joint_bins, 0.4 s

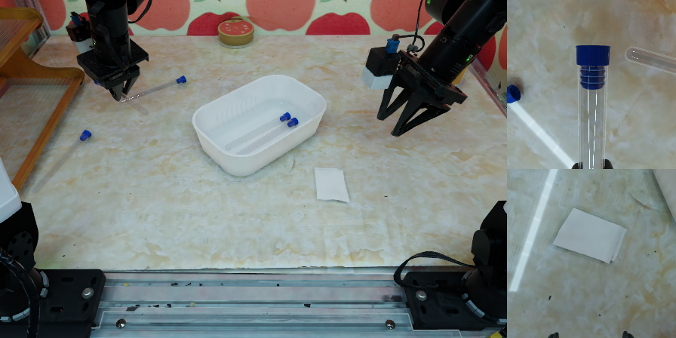R joints 3 91 66 -74 -27 -107, 236 -214 125, -14 44 -88, 95 30 0, 38. L joints -14 109 80 -56 -13 -62, 367 257 82, 14 20 -97, 76 -65 -2, 12. Camera -198 2 483, 68 0 -74, 0 -100 0

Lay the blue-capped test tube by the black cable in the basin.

128 128 128 128 128 128 102 112 124 135 125 134 170 0
